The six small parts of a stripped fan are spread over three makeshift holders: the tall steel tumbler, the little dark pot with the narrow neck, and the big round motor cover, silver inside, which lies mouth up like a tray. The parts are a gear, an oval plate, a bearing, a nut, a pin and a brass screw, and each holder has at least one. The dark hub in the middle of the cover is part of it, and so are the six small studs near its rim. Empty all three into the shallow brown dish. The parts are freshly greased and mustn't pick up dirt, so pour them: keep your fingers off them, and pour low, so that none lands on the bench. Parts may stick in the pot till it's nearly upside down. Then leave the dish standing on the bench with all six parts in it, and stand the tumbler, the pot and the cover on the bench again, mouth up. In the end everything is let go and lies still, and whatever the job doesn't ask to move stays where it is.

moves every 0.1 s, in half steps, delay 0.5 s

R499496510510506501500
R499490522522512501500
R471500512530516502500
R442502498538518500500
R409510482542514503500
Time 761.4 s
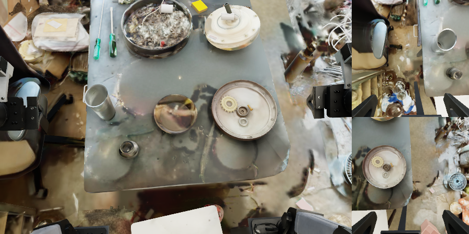C567 R586645325499589546600499505092 L409647318498589545600501503092

R397512481544514507500
R393516487544516509500
R394518493543518513500
R392516497543520515500
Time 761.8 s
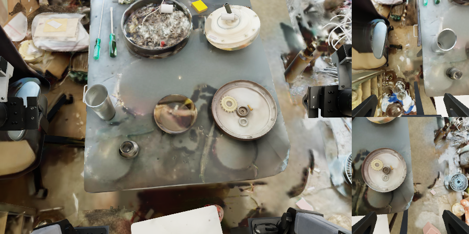C567 R584649325500587549600499502092 L409647318498589545600501503092

R392514497543520519500
R384514494543518521500
R378516494541518523500
R372524492539516523500
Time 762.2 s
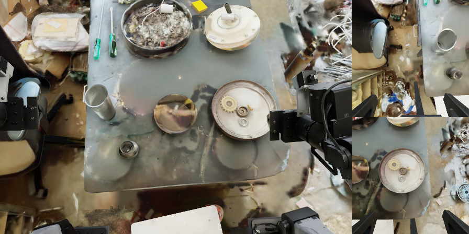C567 R560657317495579561600499510092 L409647318498589545600501503092

R370530491537516522500
R370534490537514520500
R371530488537512522500
R371530488537512520500
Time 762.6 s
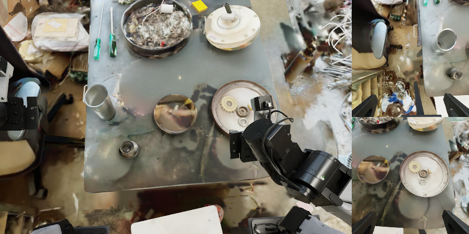C567 R538665312489569571599501515092 L409647318498589545600501503092

R371534486537510520500
R369532487537508518500
R360522489537506522500
R352510490538504527500
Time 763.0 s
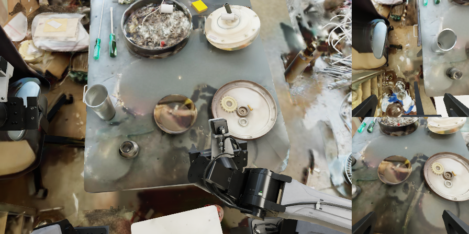C567 R518674307486562577598501517092 L409647318498589545600501503092

R348510490538504527500
R356520491537502522500
R364530493535500516500
R402530502531502510500
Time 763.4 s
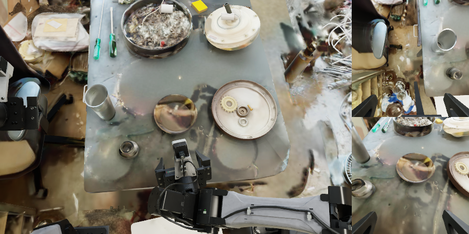C567 R495689302484550585598497520092 L409647318498589545600501503092

R431526508528502508500
R463508512522504505500
R479496511518504505500
R487484509512506505500
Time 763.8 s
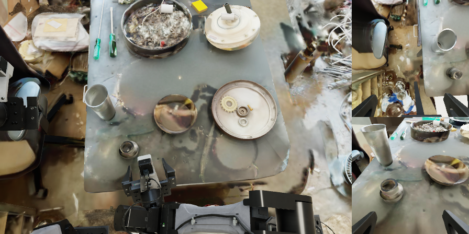C567 R474698300479538590597502522092 L409647318498589545600501503092

R491484507510506503500
R496488506508506501500
R498490506508506501500
R498492506506506500500
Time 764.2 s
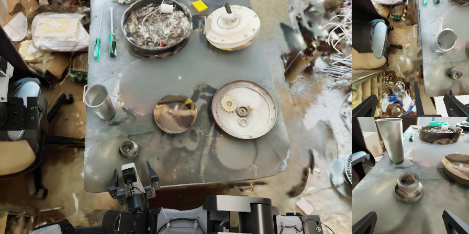C567 R464706300476529593597501524092 L409647318498589545600501503092

R498494506506504498500
R500494504504504498500
R500496502
hold
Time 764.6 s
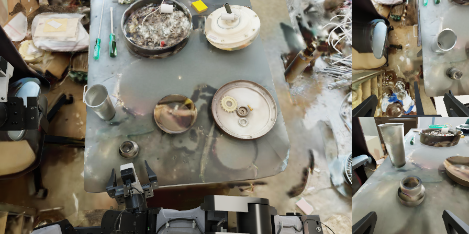C567 R464705300476527593597502524092 L409647318498589545600501503092

hold
R502504500
R502504500
R502504500
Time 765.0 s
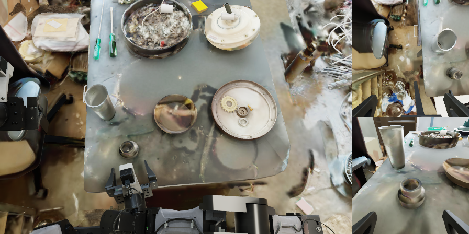C567 R463704301478525594597502523092 L409647318498589545600501503092

R502504500
R502504498
R502504498
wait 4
R489502509500496504500
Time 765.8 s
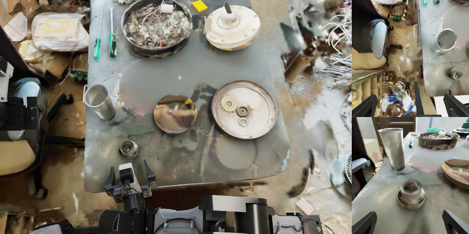C567 R463704301478525595598501522092 L409647318498589545600501503092

R481502519502494506500
R477516541500494504500
R480530561
R483536573500498502500
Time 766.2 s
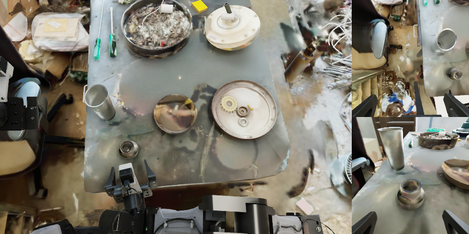C567 R463704301479525595598501522092 L409647318498589545600501503092

R479530571
R474514556499496508500
R471500544499494512500
R472488530501494512500
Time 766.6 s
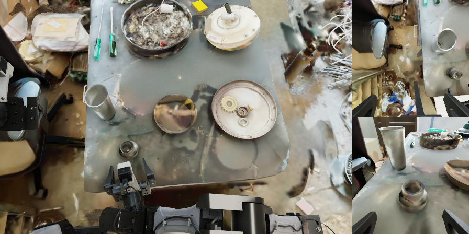C567 R462706304478524594597500523092 L409647318498589545600501503092

R477488521501494512500
R479490511501496510500
R482490507499496510500
R484490507499496510460
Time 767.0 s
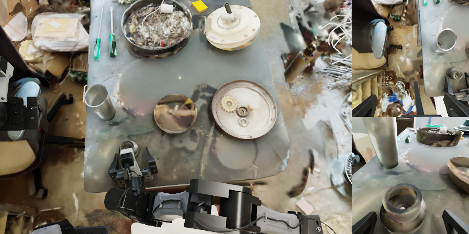C567 R463714315481526595598496520092 L409647318498589545600501503092

R486490505499496508460
R488492505499496508460
R488490505499496508460
R490492505500498506460
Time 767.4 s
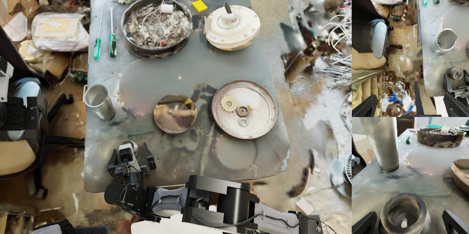C567 R461713317481525595598497521092 L409647318498589545600501503092

R494492504502500506460
R498488500500500500490
R502486498
R502468498
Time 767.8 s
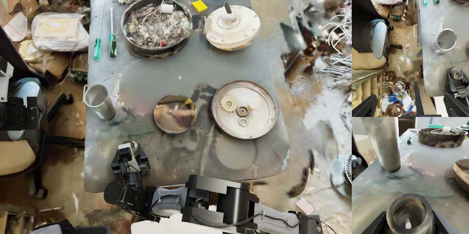C567 R461713318479525595598498522061 L409647318498589545600501503092

R502446498
R502436498500500500490
R498424500
R498430500502500506490
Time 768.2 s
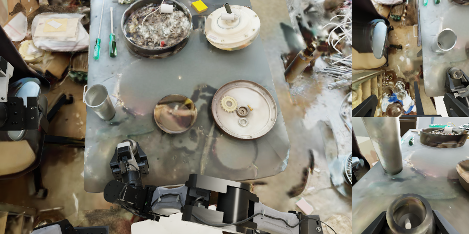C567 R459713318478525594597501523061 L409647318498589545600501503092

R500442500
R502454500
R502458500
R502458500
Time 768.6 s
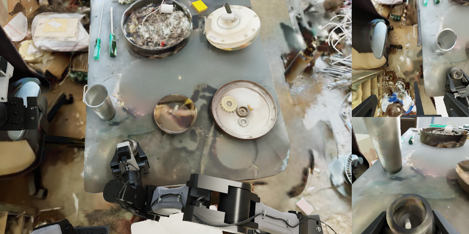C567 R460712318478526594597498523061 L409647318498589545600501503092

R502458500
R502460500
R502472500
R504490500
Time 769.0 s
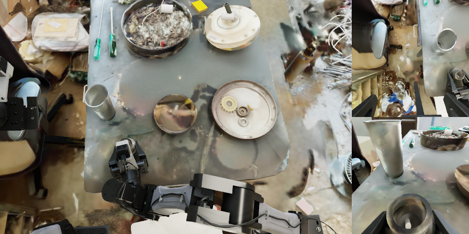C567 R459709318478526594597500523061 L409647318498589545600501503092

R504506498
R504510498
R504508500
R504506500
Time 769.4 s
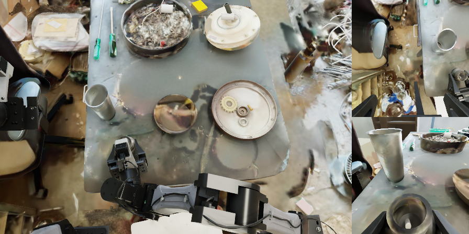C567 R459703318477525594597502523061 L409647318498589545600501503092

R502506500
R502506500
R502506500
R502506500
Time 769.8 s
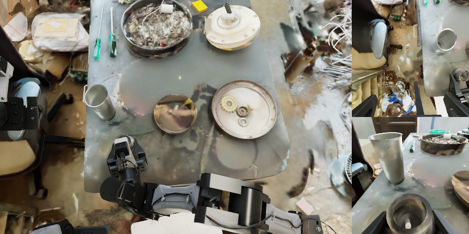C567 R459703318477525594597501523061 L409647318498589545600501503092

R502506500
R502506500
R514522501492508503490
R526536502484512507490
R542544509471522514490
R553540516460528523490
R559524524450536531490
R560504526441540538490
R560478526433544544490
R565470520425546543490
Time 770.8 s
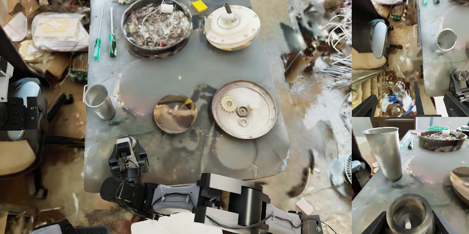C567 R461706318480528594598502521061 L409647318498589545600501503092

R563464514417544543490
R560462508411540542490
R550464503407532544490
R538466496407526548490
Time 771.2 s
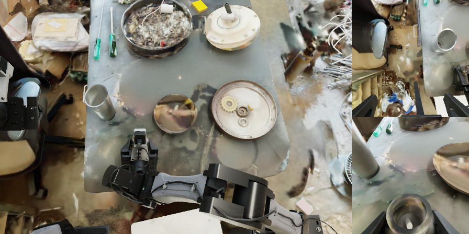C567 R471710324493550586598518498061 L409647318498589545600501503092

R523476489406516554490
R509484483408508558490
R500490474412502562490
R492490469418498565490
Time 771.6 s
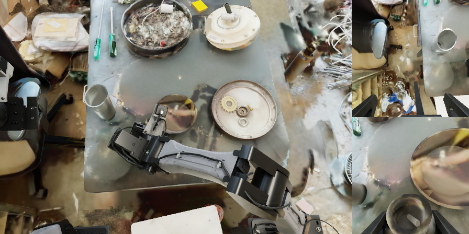C567 R479703333495577564589533468061 L409647318498589545600501503092

R488490465426496563490
R486490463430496562490
R485490459434494556490
R485492455439492550490
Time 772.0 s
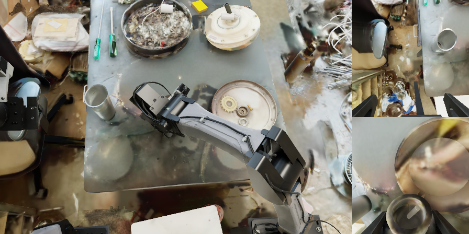C567 R485702338481592535577536447061 L409647318498589545600501503092

R487490455439492546490
R489490455439492544490
R493484459437492544490
R492470465439492546490
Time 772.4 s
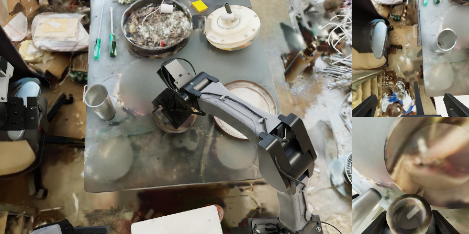C567 R488700340454588506564538433061 L409647318498589545600501503092

R490454471441492548490
R490442473443492550490
R492438473443492550490
R496438474443492550490
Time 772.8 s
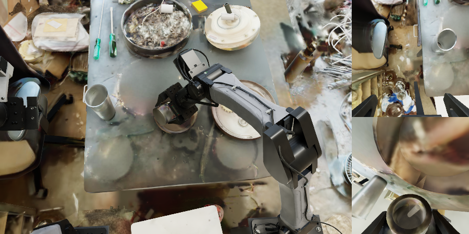C567 R488698339439579490558536426061 L409647318498589545600501503092

R499440478443492550490
R501440482443494548490
R501446488447496545490
R501452492451496541490
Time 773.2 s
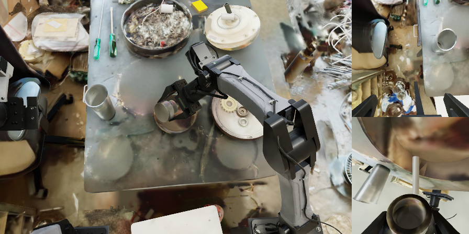C567 R489693340426563476551531420061 L409647318498589545600501503092

R499460492458498533490
R497468492464498528490
R497474486468500522490
R495478488473500518490
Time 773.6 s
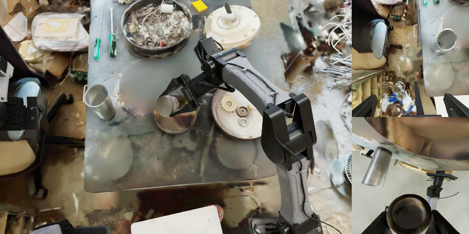C567 R491686341416541465547525415061 L409647318498589545600501503092

R497482488475500514490
R497484490475500512490
R497486490475500512490
R497486492475500512490
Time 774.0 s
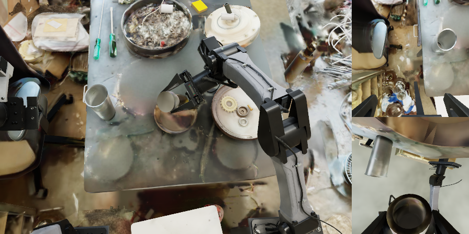C567 R491684342413531461546522414061 L409647318498589545600501503092

R497488492477500513490
R498486494483502511490
R498482496489502509490
R498484498496502506490
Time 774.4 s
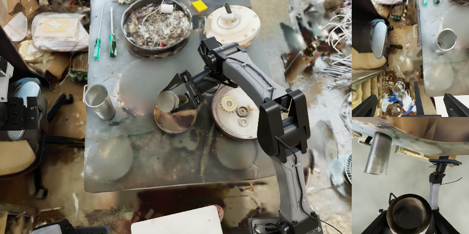C567 R491683341413529460546522414061 L409647318498589545600501503092

R500490496
R500496496
R500498496
R500496498
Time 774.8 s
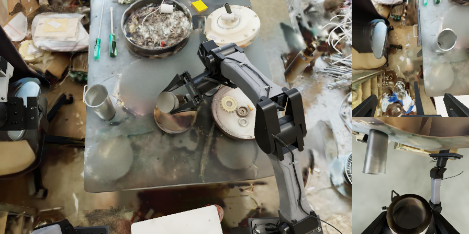C567 R491683341412523458546516413061 L409647318498589545600501503092

R500492502
R498490502
R500488502
R500488500
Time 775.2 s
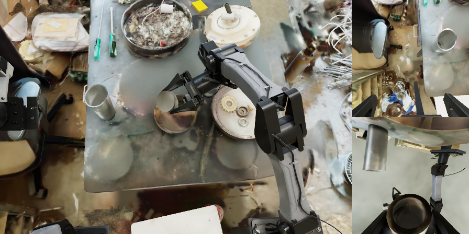C567 R491683340411520458545514412061 L409647318498589545600501503092

R500490500
R500494500
hold
R500504500
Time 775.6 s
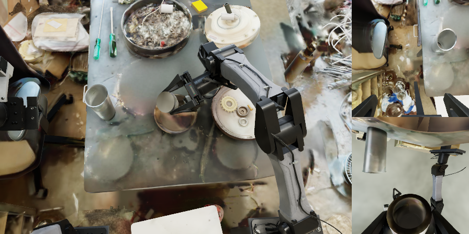C567 R491683340411521458545514412061 L409647318498589545600501503092

R500504500
R500520506509500489490
R499536514520502477490
R497542510533504462490
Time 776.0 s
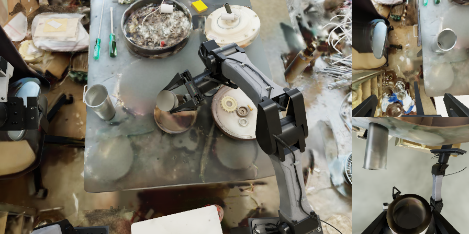C567 R491681340411521459544516412061 L409647318498589545600501503092

R498542506543504451490
R494534502556504442490
R488532499562502436490
R490538501565504432490
R497544510567506430490
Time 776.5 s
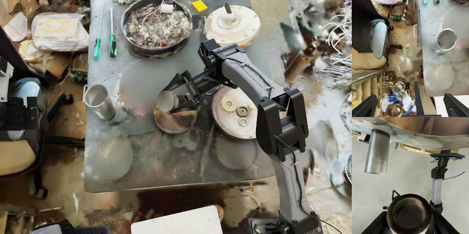C567 R491684341412527460545517412061 L409647318498589545600501503092

R505546522571510428490
R508542535575512429490
R505528542583512431490
R501516548589514434490
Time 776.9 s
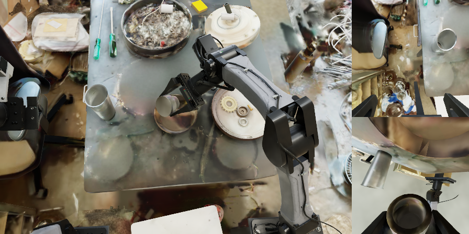C567 R490686339423558471551526418061 L409647318498589545600501503092

R491506544596512438490
R483496539602510443490
R472490530608504449490
R462482526611500453490
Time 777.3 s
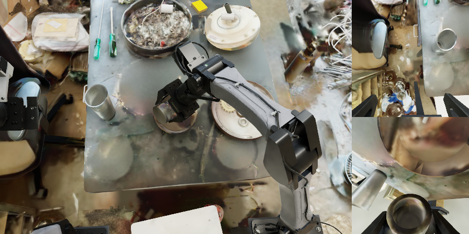C567 R489691337447585493561532427061 L409647318498589545600501503092

R451476519615492457490
R439466512617486458490
R434470500611480459490
R429478489605476459490
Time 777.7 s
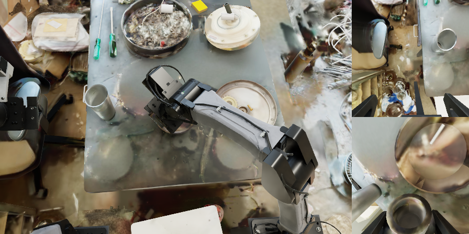C567 R485695335473592527573538443061 L409647318498589545600501503092

R439498488593478456490
R449516487581480455490
R461516489571486459490
R468508492564488464490
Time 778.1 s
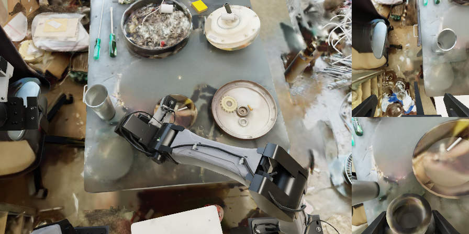C567 R475696328484572568588541477061 L409647318498589545600501503092

R470504492556490470490
R475506490550492471490
R481518489542496477490
R489530487535500480490
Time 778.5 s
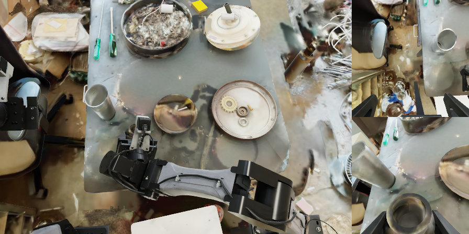C567 R466698322480550584595530505061 L409647318498589545600501503092

R499550492525504484490
R504566496519508487490
R510566501515510491490
R514562501513510491490
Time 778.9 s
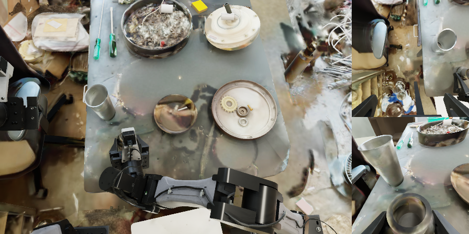C567 R460700319475533591597512523061 L409647318498589545600501503092

R514544501510510495490
R514532499510510497490
R514524499510510497490
R514526499510510495490
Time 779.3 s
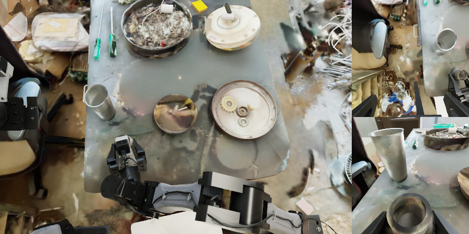C567 R458705318474528592596505526061 L409647318498589545600501503092

R516526499510510495490
R516528499508510495490
R516526499508510495490
R516526499508510495490
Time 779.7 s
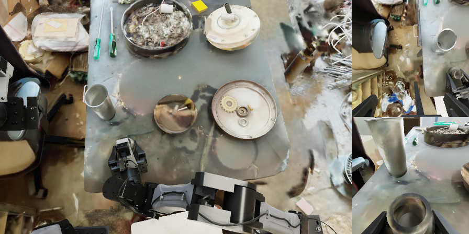C567 R458709318474528592596504526061 L409647318498589545600501503092

R514522499508510495490
R512510499506508496490
R506498500506506500490
R504498502
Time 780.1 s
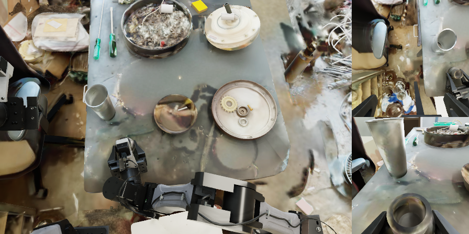C567 R458710318474527593597504526061 L409647318498589545600501503092

hold
hold
hold
hold
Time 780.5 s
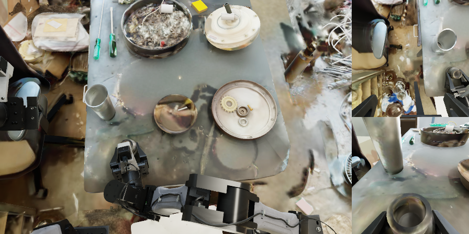C567 R459713318478525594597501523061 L409647318498589545600501503092

R500502500498500498531 L508490527516516497500
R502504500498500498531 L516478555530532494500
R511504493498502498527 L519486581547548489500
R519506483498506496500 L516492595559558486500
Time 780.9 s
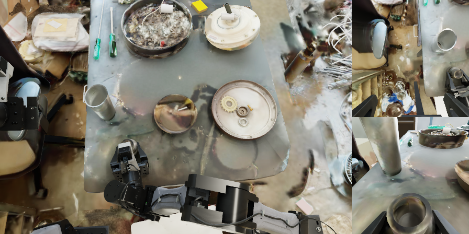C567 R460712318479524595598501521061 L409647318498589545600501503092

R531500452497506492500 L516518595565566484500
R539490424495504490500 L520524594573574485500
R538464402489500489500 L529532584579578483500
R535440394485494489500 L535534578583580483500
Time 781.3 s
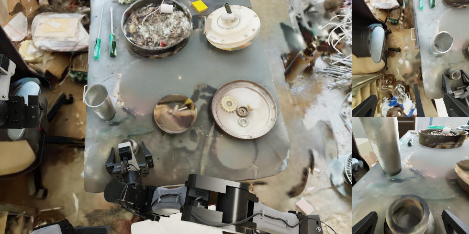C567 R460712318479524595598501521091 L410647323504586551600498494092

R565416430478498493500 L540548563583582483500
R600402472472504494500 L543562551579582481500
R638404507468508492500 L544576529574574479500
R653414522465510490500 L547580513568568476500
